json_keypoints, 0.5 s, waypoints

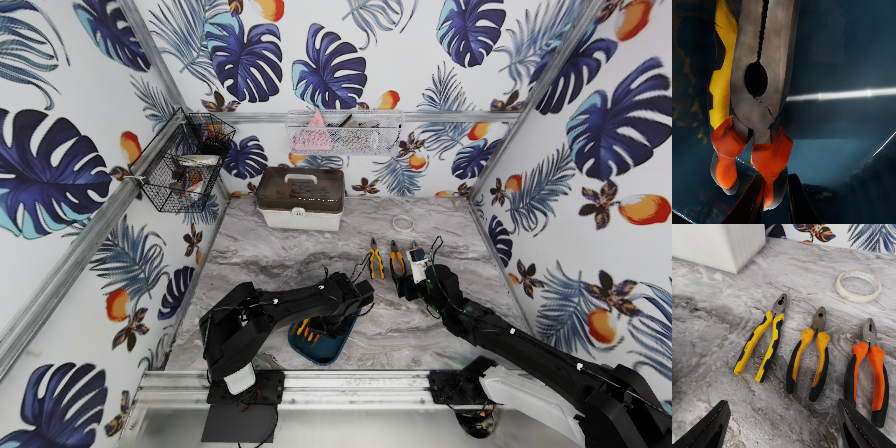R 295 -163 111, 77 29 -57, 34 -94 -3, 76. L 137 102 51, -7 27 -96, -20 -95 -25, 15. Camera -53 60 802, 62 0 -78, 0 -100 0
{"right": {"points": [202.6, -197.9, 179.1, 278.6, -117.4, 112.3, 311.2, -208.0, 109.7]}, "left": {"points": [145.0, 69.9, 165.9, 133.4, 85.7, 46.2, 140.4, 118.5, 54.9]}}

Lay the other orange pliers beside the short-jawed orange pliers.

{"right": {"points": [132.0, -126.5, 195.5, 169.2, -16.4, 138.8, 240.6, -81.1, 142.1]}, "left": {"points": [177.7, 68.9, 230.4, 158.8, 93.9, 114.1, 155.7, 112.6, 120.4]}}
